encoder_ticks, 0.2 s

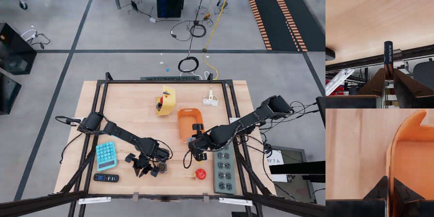R joints 24 91 60 -47 14 18, -91 -155 101, 14 30 -94, 98 5 17, 2. L joints -20 126 89 -57 47 -83, -258 137 71, -67 31 -67, -43 -90 2, 9. Camera -254 1 924, 41 1 -91, 1 -100 -1
2321,3078,2734,1516,2211,2252,2,1818,3486,3060,1399,2587,1107,9

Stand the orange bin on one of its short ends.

2306,3098,2811,1497,2181,2293,0,1807,3445,3046,1407,2519,1102,0
